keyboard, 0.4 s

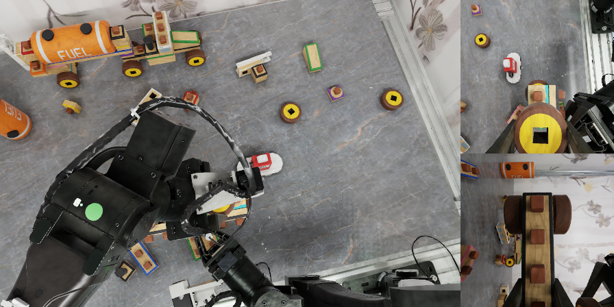R -58 585 28, -69 -1 72, 0 -100 0, 31. L -22 517 65, 50 86 8, 17 0 -99, 51. Camera 759, 0 96 27, 100 0 0

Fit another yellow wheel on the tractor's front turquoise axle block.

R> x31 L> d13 f7 w2 i1 e1 x41
